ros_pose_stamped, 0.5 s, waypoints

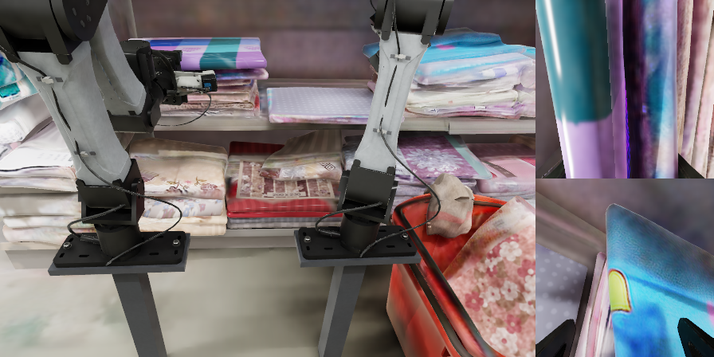R 495 -426 119, 87 -30 -40, 3 -77 63, 92. L 369 139 115, 96 -27 9, 8 -5 -100, 65. Camera -415 3 319, 84 -8 -54, -8 -100 3
right_pose: {position: {x: 0.4945, y: -0.4260, z: 0.1189}, orientation: {x: 0.816, y: 0.181, z: 0.469, w: 0.285}}
right_gripper: {position: 0.0922}
left_pose: {position: {x: 0.3689, y: 0.1390, z: 0.1152}, orientation: {x: -0.414, y: 0.533, z: -0.593, w: 0.440}}
left_gripper: {position: 0.0655}

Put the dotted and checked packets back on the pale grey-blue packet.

right_pose: {position: {x: 0.4616, y: -0.4023, z: 0.0792}, orientation: {x: 0.842, y: 0.174, z: 0.433, w: 0.271}}
left_pose: {position: {x: 0.3688, y: 0.1390, z: 0.1152}, orientation: {x: -0.414, y: 0.533, z: -0.593, w: 0.439}}
left_gripper: {position: 0.0643}
